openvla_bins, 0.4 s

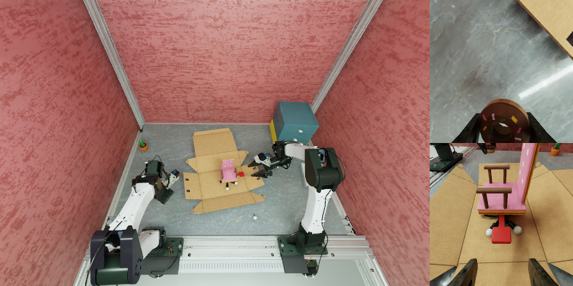R 194 144 906, -91 37 21, -17 -77 62, 52. L -239 244 827, 0 42 91, 81 53 -25, 50. Camera 869, 2 -64 -77

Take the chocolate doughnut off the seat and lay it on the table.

128 128 128 128 128 128 142 128 133 134 127 128 128 131
